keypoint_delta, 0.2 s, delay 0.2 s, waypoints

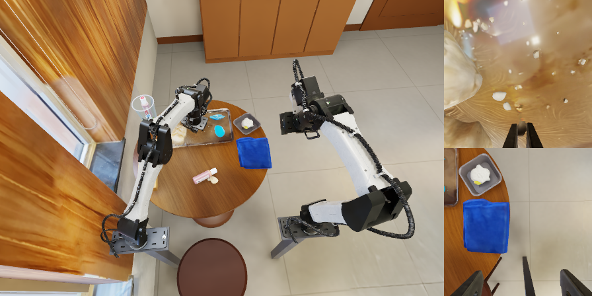R 227 651 495, -4 88 47, 100 0 7, 69. L -146 867 642, -9 99 10, 93 12 -34, 8. Camera 900, -2 85 53, 100 3 0

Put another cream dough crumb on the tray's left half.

R500500500496499499505500500 L497504504491499509502499504
